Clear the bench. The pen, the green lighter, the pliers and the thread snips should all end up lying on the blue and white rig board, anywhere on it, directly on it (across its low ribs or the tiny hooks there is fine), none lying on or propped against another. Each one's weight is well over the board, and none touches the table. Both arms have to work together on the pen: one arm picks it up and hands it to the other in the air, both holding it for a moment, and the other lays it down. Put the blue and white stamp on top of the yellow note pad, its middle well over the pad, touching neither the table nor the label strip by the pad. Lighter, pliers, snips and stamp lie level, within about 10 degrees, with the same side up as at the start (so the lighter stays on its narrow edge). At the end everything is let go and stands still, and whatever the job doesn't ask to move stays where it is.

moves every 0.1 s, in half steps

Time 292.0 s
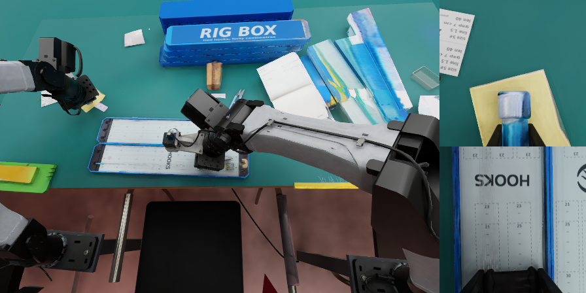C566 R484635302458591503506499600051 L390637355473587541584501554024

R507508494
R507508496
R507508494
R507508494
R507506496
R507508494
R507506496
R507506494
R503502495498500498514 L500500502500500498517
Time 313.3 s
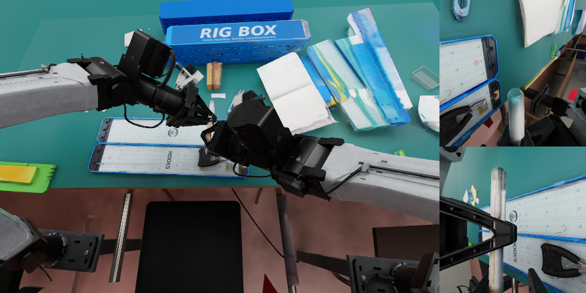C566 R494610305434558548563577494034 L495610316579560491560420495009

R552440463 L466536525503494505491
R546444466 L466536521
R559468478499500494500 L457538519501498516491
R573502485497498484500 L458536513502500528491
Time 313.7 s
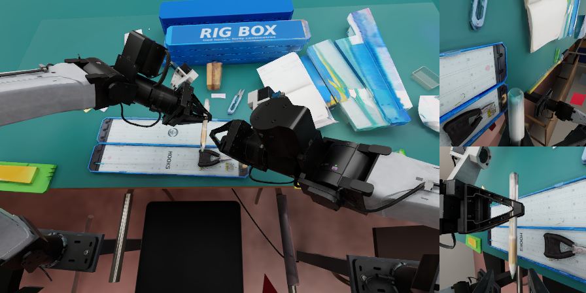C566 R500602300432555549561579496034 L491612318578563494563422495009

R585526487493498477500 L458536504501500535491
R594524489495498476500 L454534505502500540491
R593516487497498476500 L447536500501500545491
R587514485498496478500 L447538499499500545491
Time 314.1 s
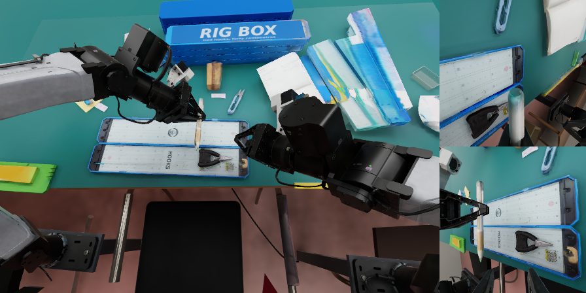C566 R512605300438562548568573494034 L488613320569572496572431494009

R589516484498496478500 L444540497497500547491
R591520484495496476500 L442542495498500549491
R589522484495496476500 L444542495497500547491
R588520482495496476500 L443540491497500547491
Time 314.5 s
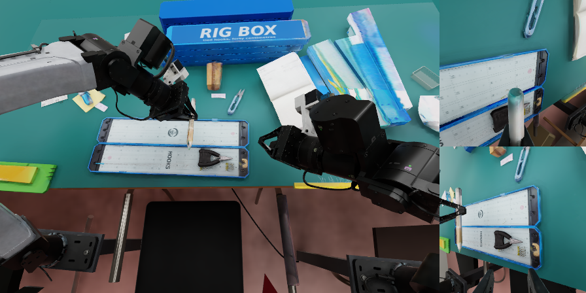C566 R527607299445568548576565494034 L481616321553585499585447494009

R592522479495494475500 L443538489496500550491
R588522480495494476500 L443536489495500548491
R590522480495494476506 L443536491496500550491
R591524478495494475506 L439536490496500550491
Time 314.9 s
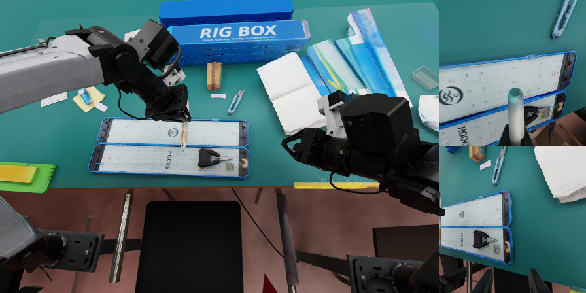C566 R541609298452574548582557494038 L477618322536593500593464494009

R587522476493494477500 L441536489495500548491
R589522476493494477500 L438536488496500550491
R591524476493492475500 L439536490496500552491
R585524475493492477500 L441534489496500550491
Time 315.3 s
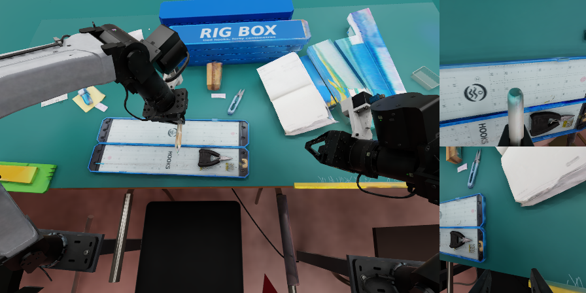C566 R555611297460578547587549494039 L472622322519598501598481494009

R586524472493492477500 L439548490496500542491
R586524472493492477500 L433562489495500536491
R582522473491492477500 L433570489494498530491
R582522473491492477506 L444560487493500526491
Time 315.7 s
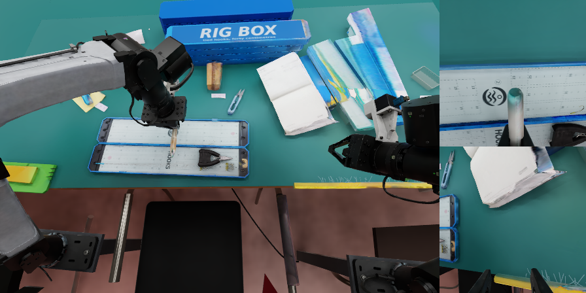C566 R568613296468582547592539493041 L467628321507600501600493494009

R584522471491490477506 L460542492496500519491
R580522472492490479500 L469524496496500513491
R580522470492490479500 L471520496496500513491
R580522470492490479500 L470520492495500513491
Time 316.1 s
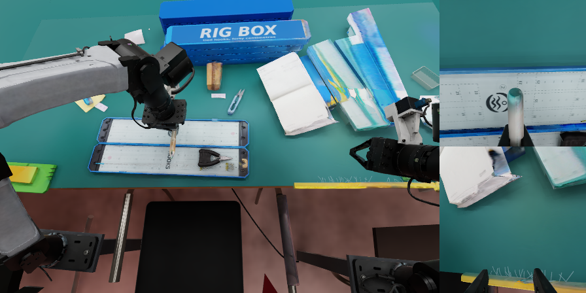C566 R582616295477586546595529493045 L466630321505600502600495494009

R576520470492490481500 L469518490495500513491
R576520472494490481500 L471518489494500511491
R576520472494488481500 L478516492494500509491
R572518473492488481500 L487510495495500505491
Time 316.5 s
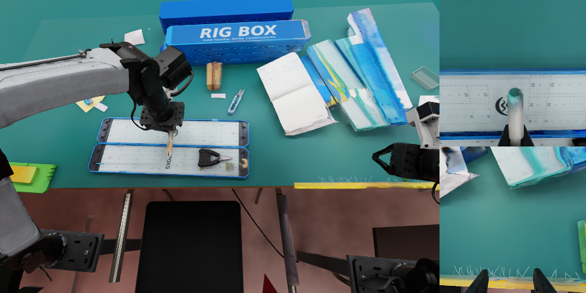C566 R595618294485588545598520493045 L464631321501600501600499494009

R573518475492488481500 L493512495
R569518476493488483500 L499514496
R565520477493490483500 L502520498
R541516480492490489500 L502516500
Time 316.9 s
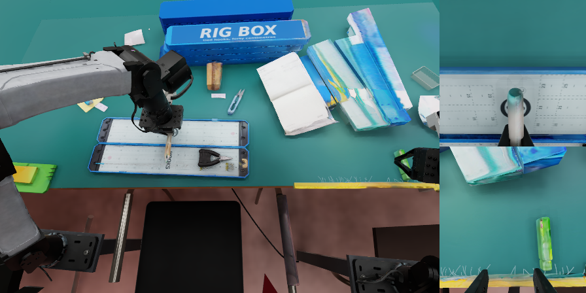C566 R609620291495590544599509494045 L462634320499600498600501494009

R531514483494490491500 L505514503
R530512488494492493500 L507508505
R532512487494494493500 L509508506
R529510490495496495500 L507508507
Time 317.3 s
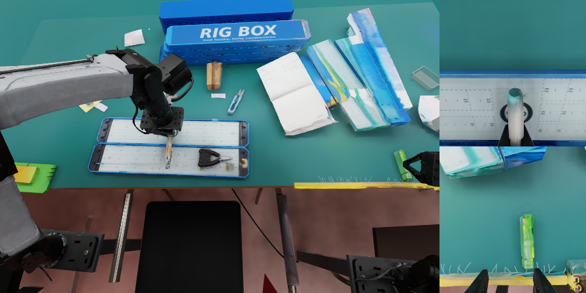C566 R614622290498590543600504496045 L462636320499600499600501493009

R521508492497496496500 L507508507
R517506493497496496500 L507506505
R515506493 L507506505
R514508491496498499500 L507506505
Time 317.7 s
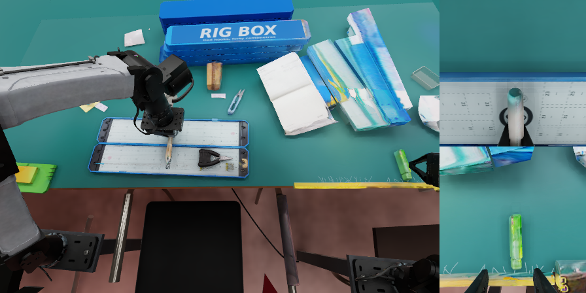C566 R618622290500590543600501498045 L462636320499600499600501493009

R514508491 L507506505
R511506492496498499500 L507504505
R505504493 L507504503
R499502494 L507502503
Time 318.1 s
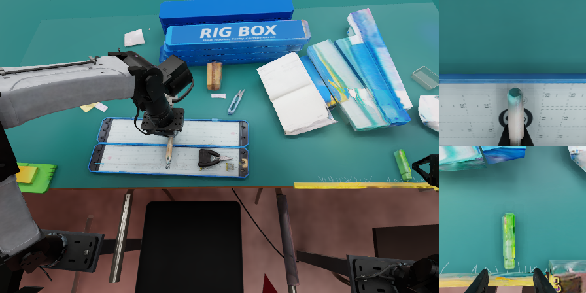C566 R620623290501590543600499499045 L462637320499600499600501493009

R499504494 L507502503
R498504492 L504502501
R499502494 L504502501
R499502494 L504502501
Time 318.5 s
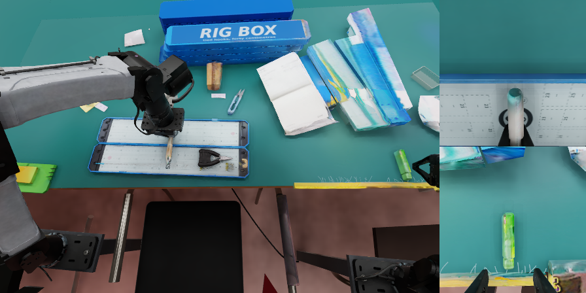C566 R620623290501591542600499499045 L462637320499600499600501493009

R497502495 L504502501
R497500496 L504502501
L504502501
L504502501
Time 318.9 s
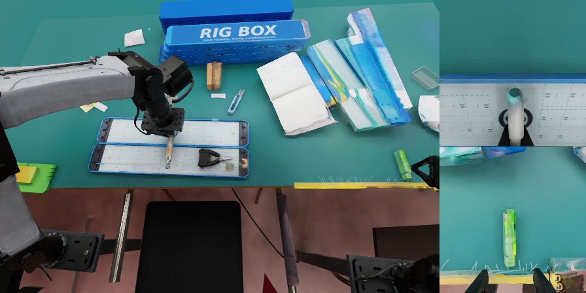C566 R620623289501591541600500499045 L462637320499600499600501493009

L504502501
L504502501
R500496502 L504502501
R500496502 L504502501
R501496504 L504502501
R501496504 L504502501
R501496504 L504502501
L504502501
L502502502
L504502501
L504502501502500498524
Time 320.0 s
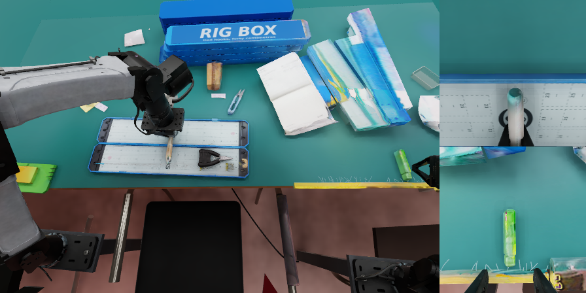C566 R620623289501591541600500499045 L462637320499600499600501493009

L504500501502500498524
L504500501502500498519
L517498505503500493500
L519482504503502493500
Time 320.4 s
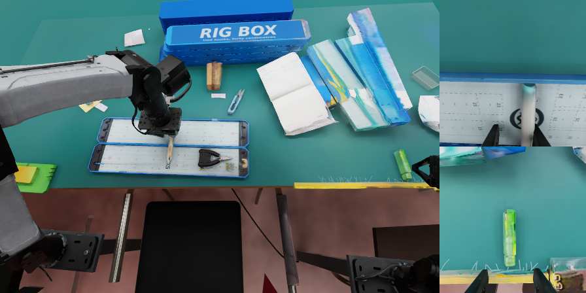C566 R620623289501591541600500499045 L460637320496600498600503495032

L519464504503502493500
L519432504503502493500
L519402504503502493500
L536388507513508493500
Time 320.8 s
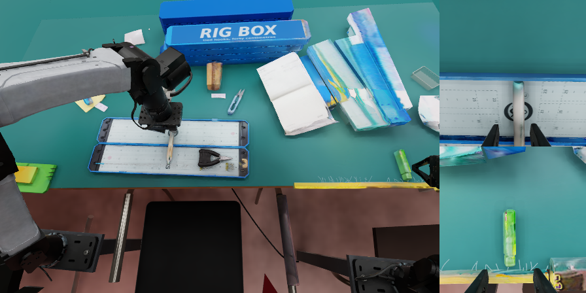C566 R620623289501591541600500499045 L462632322499600500600501494032

L548386505523516493500
L566406505531522494500
L580420514536524495500
L567436519531518494500
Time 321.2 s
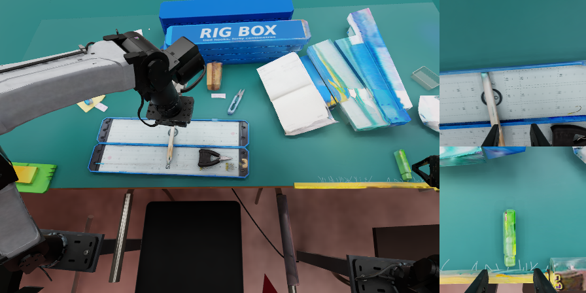C566 R620623289501591541600500499045 L470624322500600509599501486032

L569450529533518493508
L574468532535518493508
L565474530531516494500
L580476535533518491500
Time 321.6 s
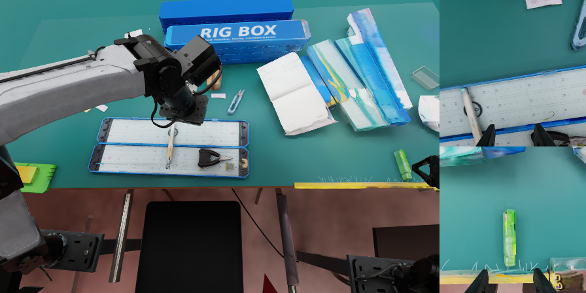C566 R620623289501591541600500499045 L479621324504597522597501477039

L589476537535520489500
L579472537532516487500
L581478537532518487500
L577480538532516487500
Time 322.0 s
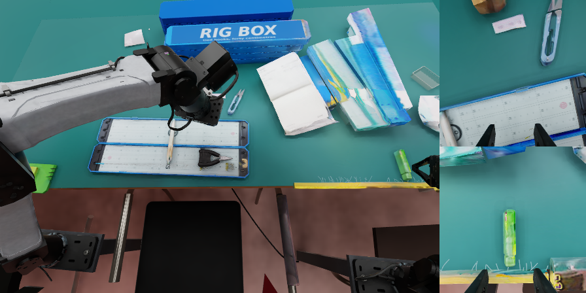C566 R620623289501591541600500499045 L490622328510594533595501468039

L578482541532516487500
L562478532526512489500
L553478532524512487500
L546478534524510487500
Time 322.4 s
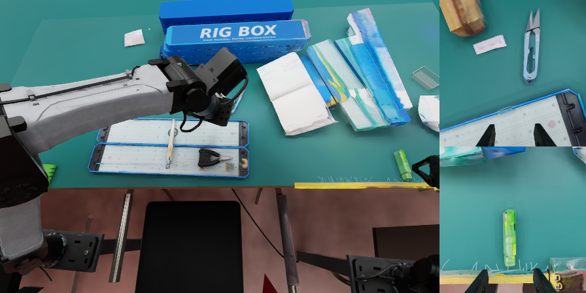C566 R620623289501591541600500499045 L497624331515590541593501463039

L541486532522510487500
L535496523518510490500
L528502519515508493500
L528500517513508495500
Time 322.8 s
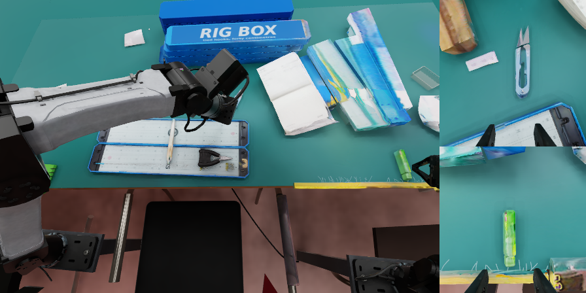C566 R620623289501591541600500499045 L500625334520587545592500460039

L528496517513508493500
L528496517515508493500
L524494516513506493500
L521490512511504496500
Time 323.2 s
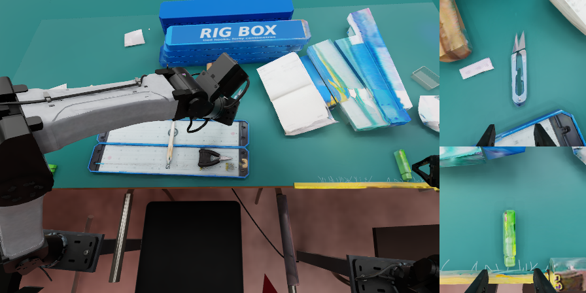C566 R620623289501591541600500499045 L502627335522585548590500457039

L518486511509502496500
L516486507507502496500
L515484505507502496500
L515486505505502497500
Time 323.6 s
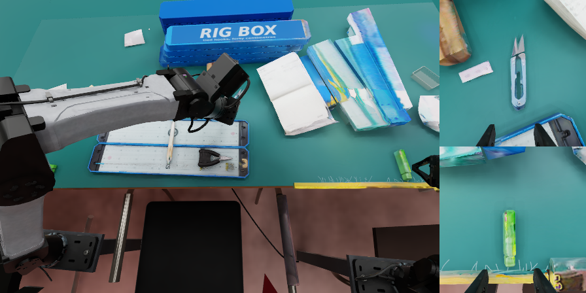C566 R620623289501591541600500499045 L502627336523584549590501457039

L513486504505502497500
L511488502
L509488504
L507490505
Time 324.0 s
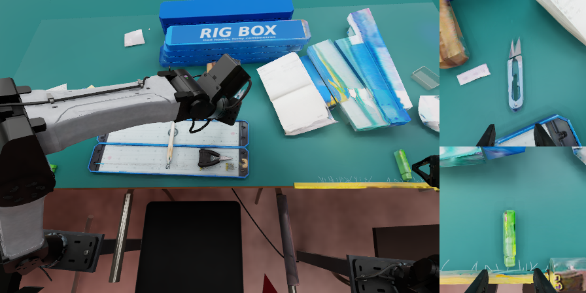C566 R620623289501591541600500499045 L503627336524583550590501456039

L505490503
L503492504
L502496502
hold
hold
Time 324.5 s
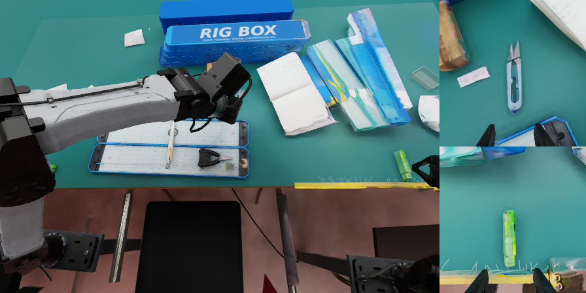C566 R620623289501591541600500499045 L504626337524583551590501456039

hold
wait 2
R500524510 L510518518500498500508
R500542518 L518534531500496500508
R498550519 L517538533498496500505
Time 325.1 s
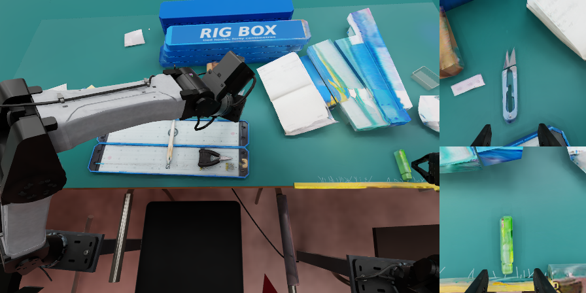C566 R621625291501591542600500498045 L507628339525582551590500456046

R495556513 L510544529
R495550513 L503538526
R498546513 L501530526
R497542507 L499526525
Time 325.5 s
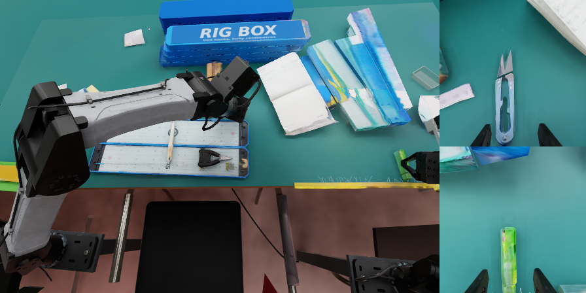C566 R620631294500591542600501499045 L509634342524583551590501457047

R498538502 L498524523
R498534498 L498518521
R497534496 L498518519
R497536495 L497518517
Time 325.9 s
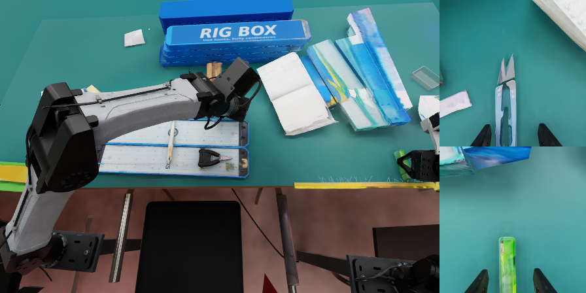C566 R620633297500590544600500499045 L510636344523583551590501457047

R497536495 L499518516
R496536493494500499500 L499518515
R496530491494500499500 L496514513
R495524487494500499500 L494510511
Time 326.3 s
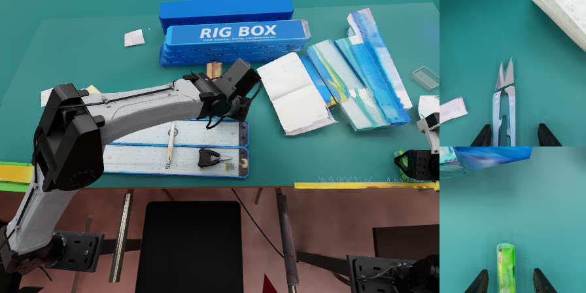C566 R621635298500590544600500499045 L511638345524582552590501457047

R495522485494500499500 L491510508
R494522483492500500500 L493510507
R494522483492500500500 L493510506
R493522483492500500500 L493510506
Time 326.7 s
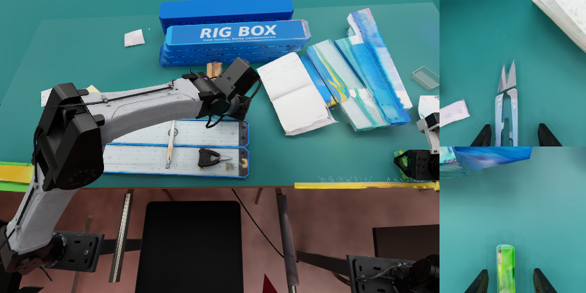C566 R621635298501590544600500499045 L510638346524582552590501457047

R494520483492500500500 L494510501
R498512488 L496510499
R501506496 L497510496
R501506496 L497510495
R499506496 L497510495
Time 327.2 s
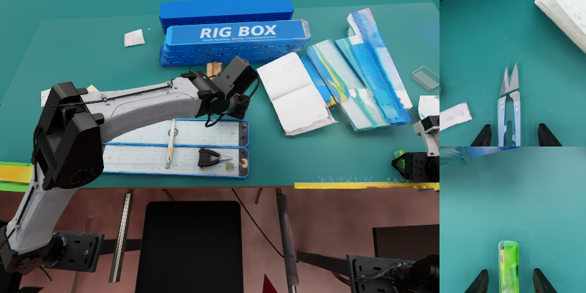C566 R620637297500591542600500499045 L510638347524582552590500457047

R499506494 L497510495
R499504494 L497510496
R499506494 L497510496
R499506494 L497508496
R499506494 L497508496
R499504494 L497508496
R499506494 L497508496
R499506494 L497508496
R499504494 L497508496
R499504494 L495508497
R499502494498498500460 L495502497498498502460
R499496494498498500460 L495498497498498502460
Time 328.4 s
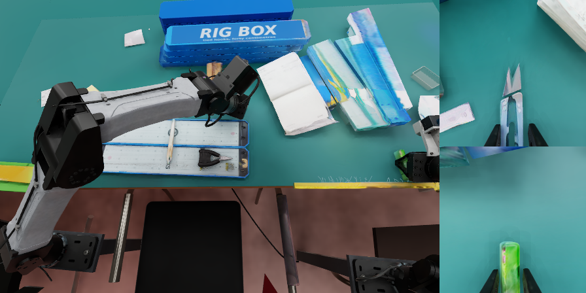C566 R620637297500590543600501499025 L510638347524582552591501458028

R501496494498500500476 L499498494498500502478
R503496493498500498491 L500498492498500500487
R503496495498500498491 L500498492498500500487
R503496495498500498491 L500498492498500500487
R503494495 L498468488
R503494495 L496438482
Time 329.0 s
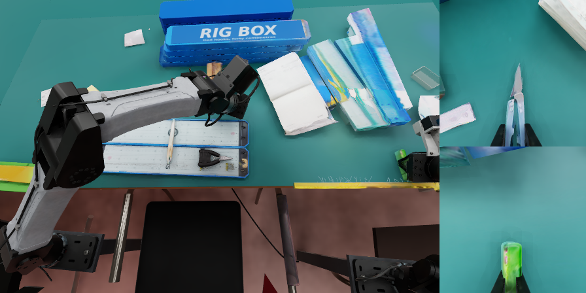C566 R619637297500590543600501499010 L509638347523582552591501458020

R504494497 L494410479
R503494495 L496406480
R502464491 L498408488
R502436489 L503410495507498493490
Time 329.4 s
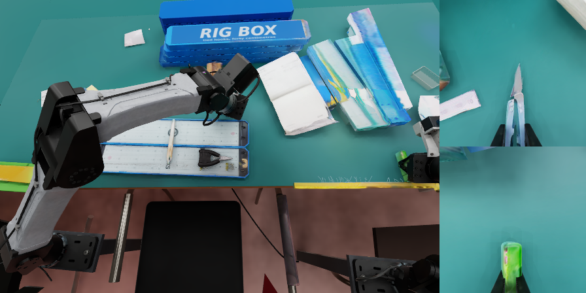C566 R620636295501591541600500498010 L507637345519586547591503458020

R502406489 L508410500510498490490
R502414498 L511410502510498490490
R499446494 L511410504512500487490
R495478495 L511410504512498487490
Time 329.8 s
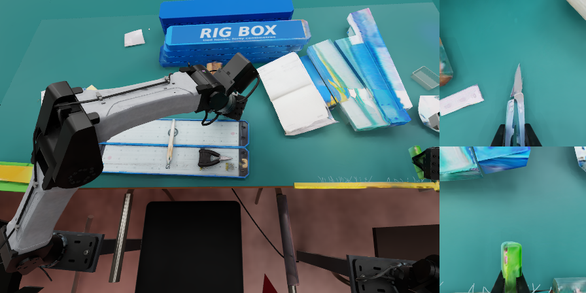C566 R619626294501592540600499498010 L506636344518587546591504458020

R498486500 L516412507513500485490
R502482510506498501491 L516422509512500487490
R483456516510486500491 L514446507510500490490
R463434518510476500491 L507474507507498494490
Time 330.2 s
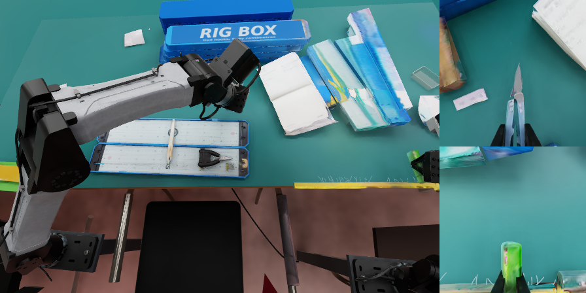C566 R619627292500593537600500499010 L508626344523584550591501458020

R455424517512472500491 L503496505
R433442520511466502491 L482494500502510500490
R418466517505466503491 L462484491502520500490
R410482518503466505491 L448478484500528500490
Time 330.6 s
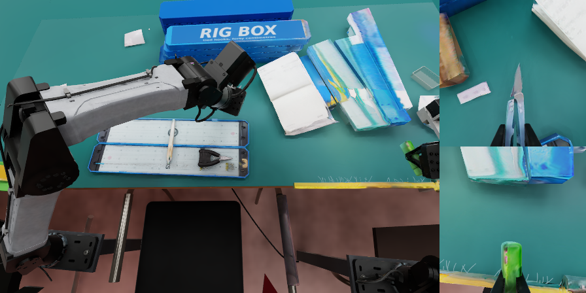C566 R608619295495592539598499517010 L505626341523584549589502454020

R411482524505468505491 L443472489501534496490
R414480530507472505491 L440478498503538493490
R417482533507474505491 L440494494503538495490
R415484535505476505491 L441504491501542496490
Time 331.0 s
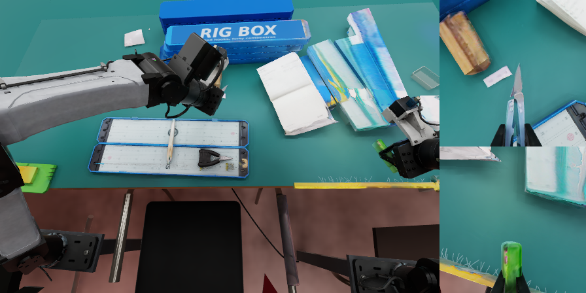C566 R594619297486592536593500536010 L493621340531584545582501442020

R416484537507476503491 L444506487501544496490
R418482539509476504491 L446502486501544496490
R417482541511476504491 L444500487501544496490
R415482544511476504491 L444498485503544495490
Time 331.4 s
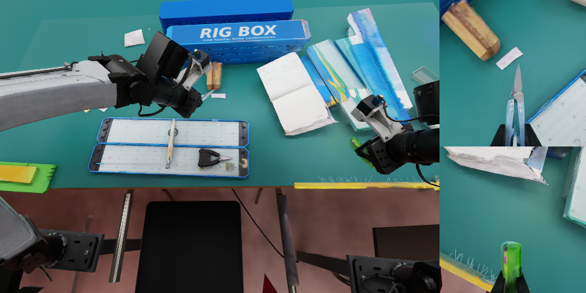C566 R581619299481593532586500550010 L481621338538584539571501430020

R413482544509476506491 L445502480501544496490
R411480544509476506491 L442504477501546496490
R411480542509476506491 L442506477499546496490
R410482541509474506491 L442506477499546496490
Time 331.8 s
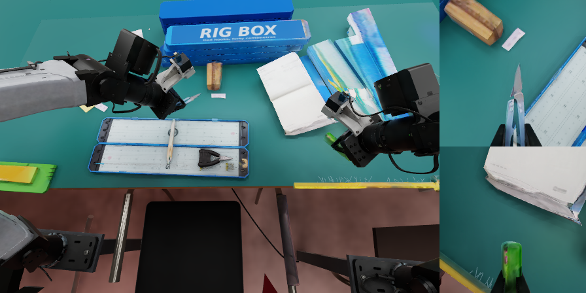C566 R567619304477593528577500563010 L470620337544583533559501419020

R408482539510474508491 L440508473499546496490
R406484539510472508491 L436510466497548496490
R406482537508472509491 L437514460493546497490
R401482536508468509491 L436514458493548497490
